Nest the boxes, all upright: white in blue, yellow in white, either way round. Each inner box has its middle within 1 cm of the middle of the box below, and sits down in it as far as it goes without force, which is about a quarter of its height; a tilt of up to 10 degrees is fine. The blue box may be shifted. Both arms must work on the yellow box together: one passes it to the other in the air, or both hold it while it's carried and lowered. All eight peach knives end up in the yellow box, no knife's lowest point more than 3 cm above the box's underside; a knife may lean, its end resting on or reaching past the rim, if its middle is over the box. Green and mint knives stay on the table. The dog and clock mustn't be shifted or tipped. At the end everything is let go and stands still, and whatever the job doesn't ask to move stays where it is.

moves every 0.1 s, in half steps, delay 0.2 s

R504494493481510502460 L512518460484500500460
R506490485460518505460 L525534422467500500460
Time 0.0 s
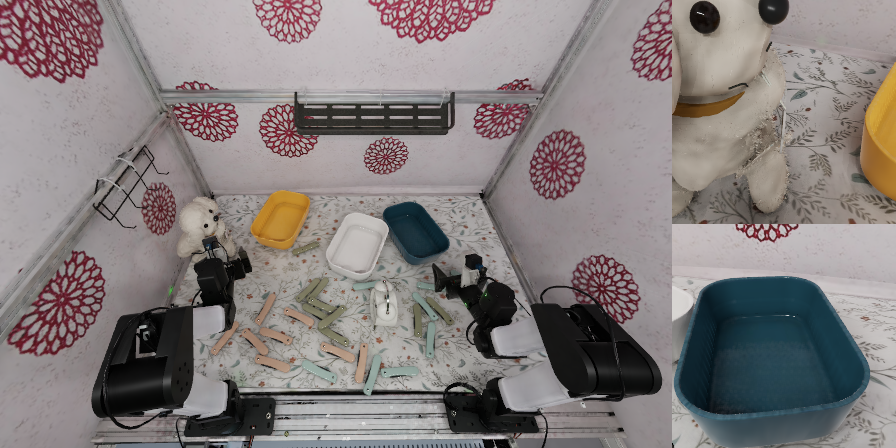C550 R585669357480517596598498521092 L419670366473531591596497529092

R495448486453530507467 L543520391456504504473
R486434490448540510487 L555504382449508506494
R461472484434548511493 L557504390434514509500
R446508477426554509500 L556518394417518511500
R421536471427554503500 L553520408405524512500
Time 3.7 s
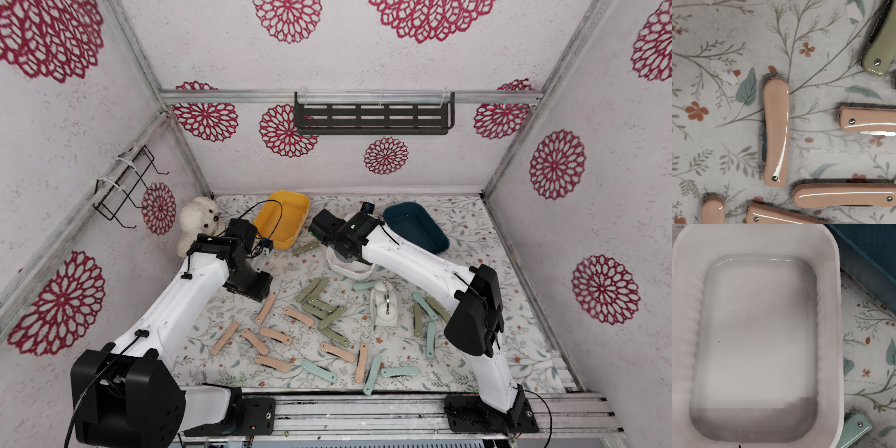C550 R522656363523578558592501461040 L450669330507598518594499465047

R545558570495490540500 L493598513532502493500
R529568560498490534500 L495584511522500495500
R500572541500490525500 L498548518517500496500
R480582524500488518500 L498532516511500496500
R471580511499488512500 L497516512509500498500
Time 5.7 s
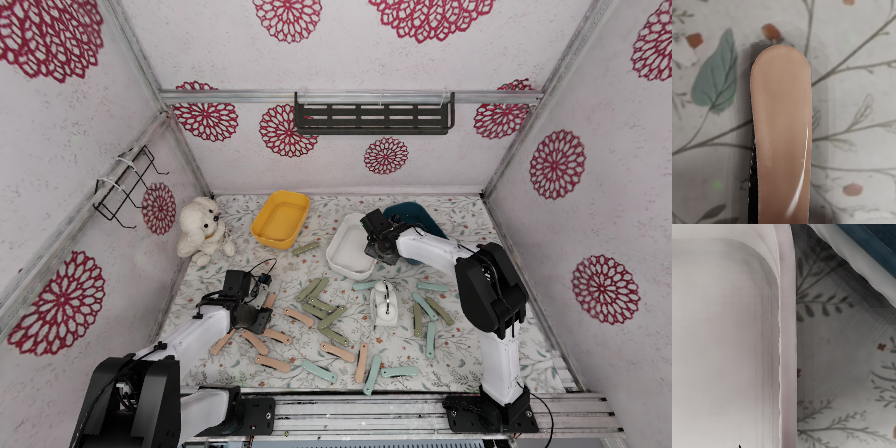C550 R539687378504588547590517460040 L448696325512594532594500465047

hold
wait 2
R502500499500500500460 L500498500500500500460
R502500499500500500460 L500498500500500500460
R502498500500500500484 L500498500500500500474
R504498499500502500495 L500500500500500500480
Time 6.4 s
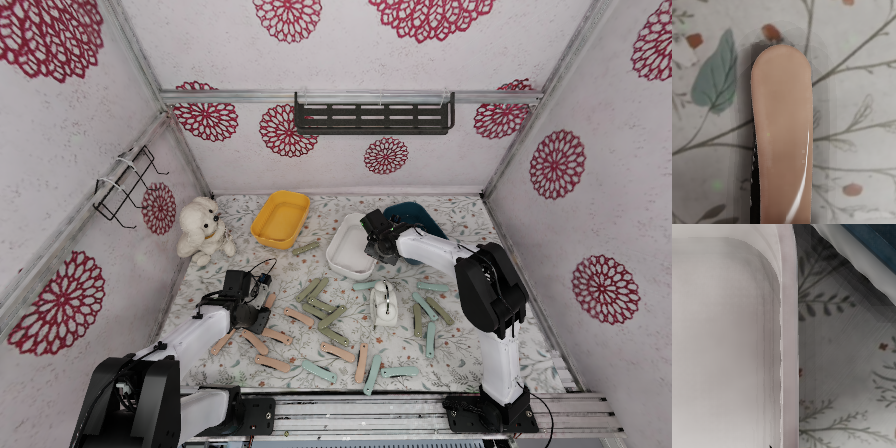C550 R539688378504588547590517460011 L448696325512594532594500465024

R502498499500500500495 L500500498500500500480
R502498499498500500495 L500500500500500500480
L499502496498500500490
L500502492
L499500485492498500490
L501498478488500499490
L503474486488498497490
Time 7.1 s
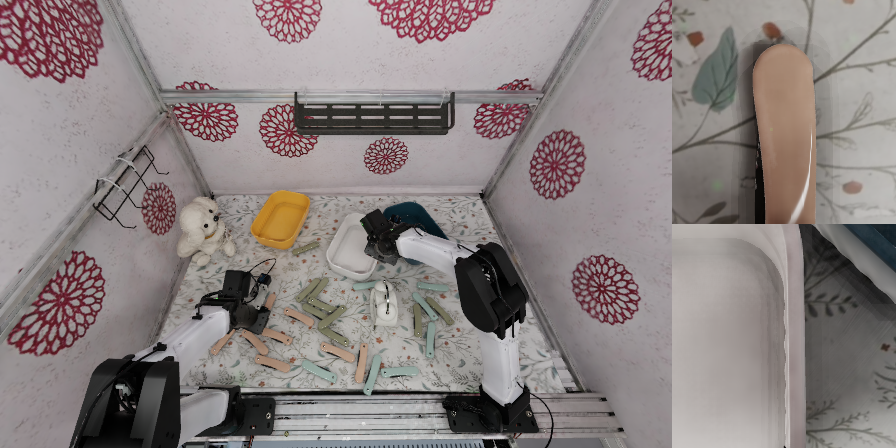C550 R539688378504588547590517460006 L448696325512594532594500465021

L503450497490498498490
L507416532499498496490
L511392566510496492490
L516394598515494489490
L518412613514492485490
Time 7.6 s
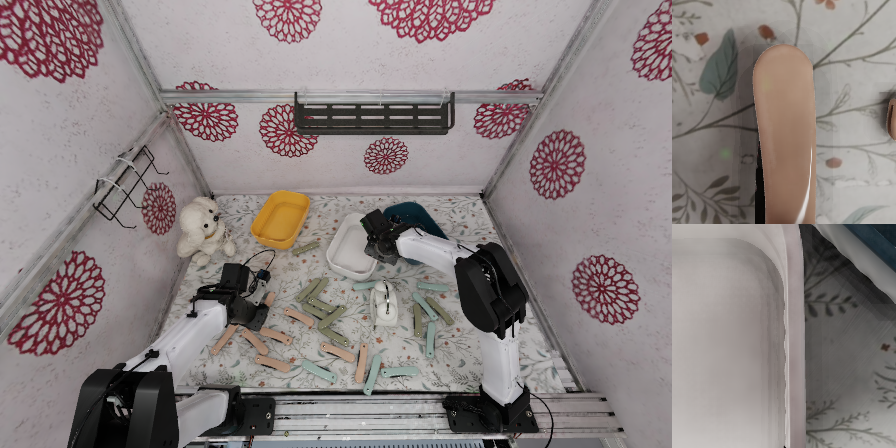C550 R539688378504588547590517460006 L448688326513595530593498464021

L519444626506492483490
L521460637503490480490
L522466649505490481490
L522466655507490481490
L522472655507490481490
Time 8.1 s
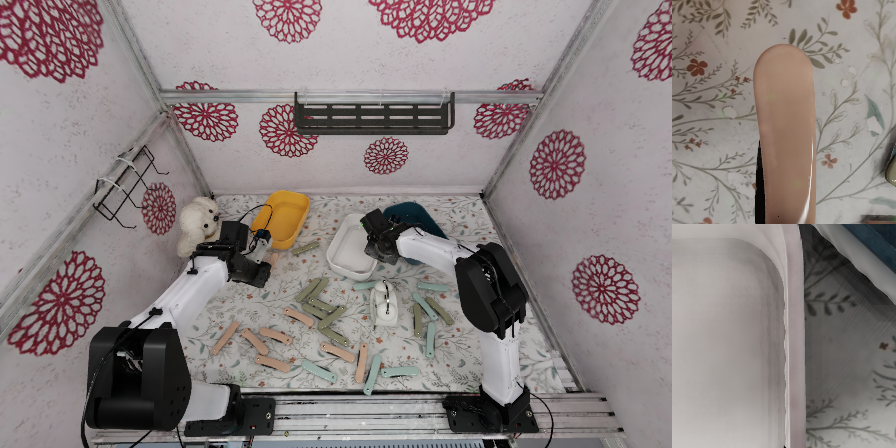C550 R539687378504588547590517460006 L451674351520591538594493467021

L521480653506490483490
L521496645502492484490
L520508639497492485490
L520514639497492487490
L520516639499494487490
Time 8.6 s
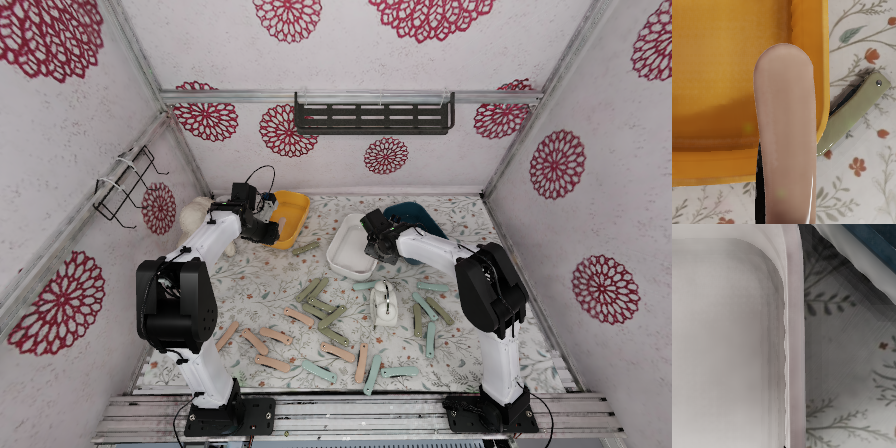C550 R539687378504588547590517460006 L455669379526587542594487469021

L522522631503494488490
L526530625504496491490
L528552597502496492490
L531572577499496494490
L534592539493498496490
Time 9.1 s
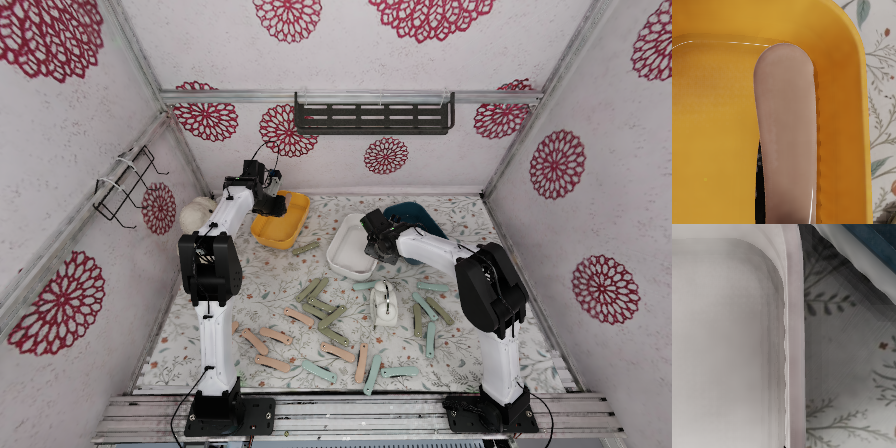C550 R539687378504588547590517460006 L457671408529583547594483471021

L538598521490500498490
L536584513492500498490
L531566518497500497490
L522546520
L516534520
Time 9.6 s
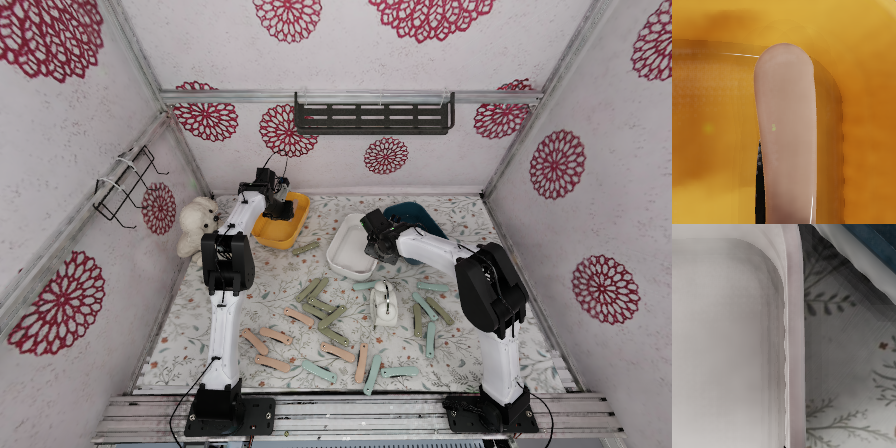C550 R539687378504588547590517460006 L461687416530585543594480472021

L514520520
L514514520
L513516515
L513516515
L513516515
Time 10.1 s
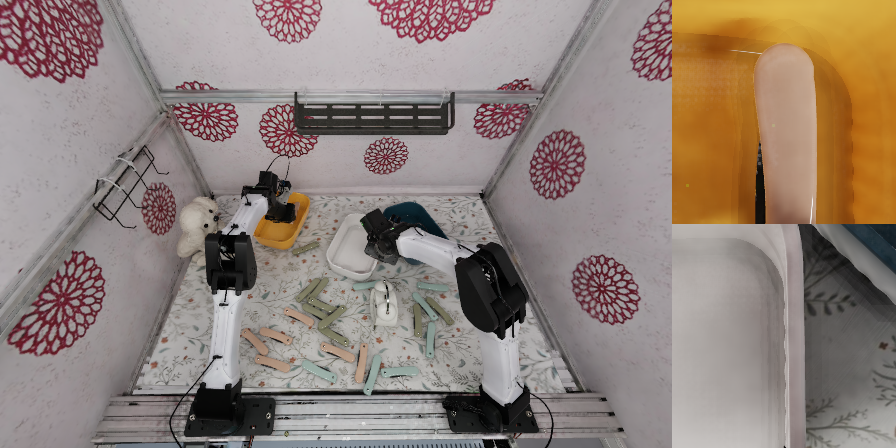C550 R539687378504588547590517460006 L462691417531585542594480473021

L513516513
L512514511
L509508506
L505498505
L501494504
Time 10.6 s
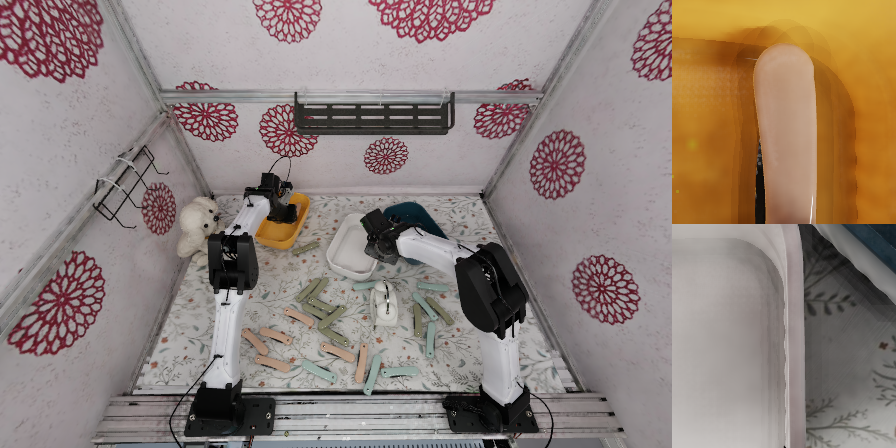C550 R539687378504588547590517460006 L463693418531585543594479473021

L499494504
L498496501
hold
hold
L497502497
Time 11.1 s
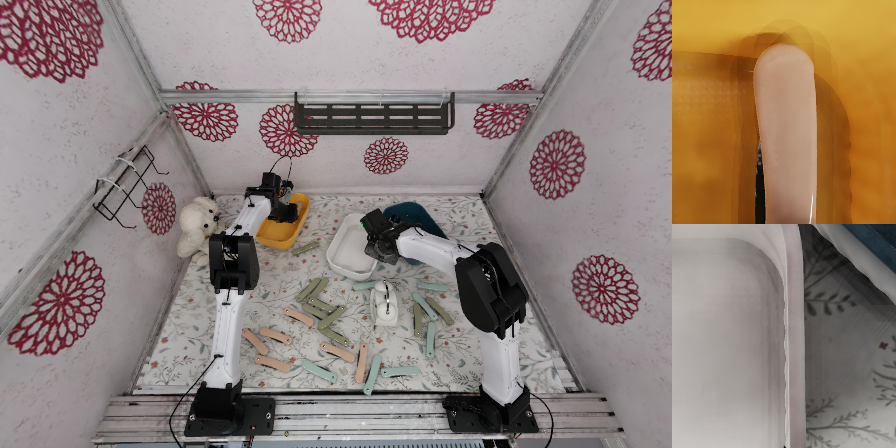C550 R539687378504588547590517460006 L464692419531584544594479473021

L499502498
L499502498
L499502498
L499502498
L499502498
L499502498
R505490489495502497495 L496492491496500501514
R506480477489502493495 L494482484496500501511
R504452474489502493495 L490448481500500500510
R502430476491502494495 L486416480504502501500
R498402483497500495495 L482374473512502501500
R491376494504498499495 L476336472522502501500
